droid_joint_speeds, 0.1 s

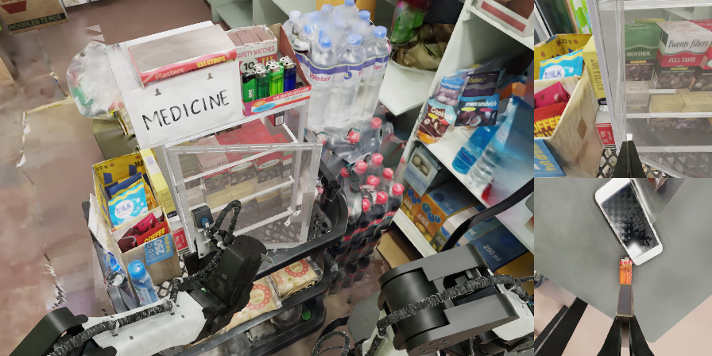R joints -96 88 39 -39 -6 -49, -4 -457 -5, 10 -5 -99, -72 -69 -4, 8. L joints -58 94 49 11 -62 -31, 325 -15 158, 95 13 -27, 13 -99 -2, 0. Camera -127 -4 855, 60 -20 -77, -30 -95 1

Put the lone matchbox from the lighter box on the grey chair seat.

[-0.19, 0.39, 0.00, 0.30, 0.20, 0.14, 0.96, 0.00, 0.00, 0.00, 0.00, 0.00, 0.00, 1.00]
